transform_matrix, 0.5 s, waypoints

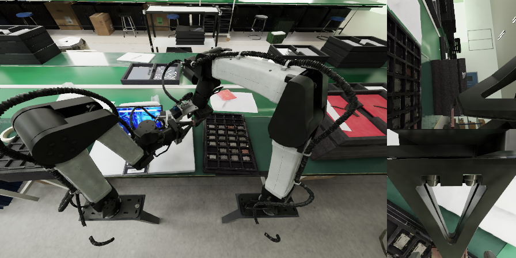R 288 -11 150, -6 24 -97, 82 56 9, 48. L 282 0 133, 57 -82 -2, -6 -7 100, 1. Camera -77 -1 558, 62 -2 -79, -2 -100 1
right matrix: -0.565 0.823 -0.058 0.288 0.791 0.561 0.244 -0.011 0.233 0.092 -0.968 0.150; gripper: 0.048
left matrix: 0.819 -0.063 0.570 0.282 0.566 -0.067 -0.821 0.000 0.090 0.996 -0.019 0.133; gripper: 0.001

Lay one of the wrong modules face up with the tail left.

right matrix: 0.083 0.996 -0.025 0.288 0.973 -0.076 0.217 -0.015 0.215 -0.042 -0.976 0.168
left matrix: 0.824 -0.064 0.563 0.282 0.559 -0.071 -0.826 0.000 0.093 0.995 -0.022 0.134; gripper: 0.000
